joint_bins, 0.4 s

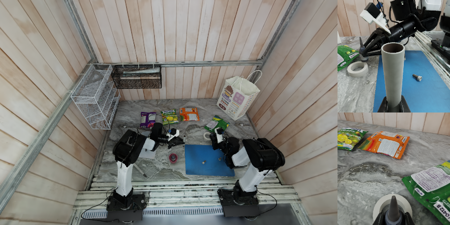R joints 2 101 14 68 -18 -7, 362 -241 68, 88 33 -33, 35 -94 0, 24. L joints -27 119 52 46 71 18, 302 -28 115, -16 -98 -11, -99 16 2, 13. Camera -117 61 905, 64 -1 -76, -3 -100 -2

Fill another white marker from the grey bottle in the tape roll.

129 130 129 128 129 128 0 128 128 128 128 128 128 0
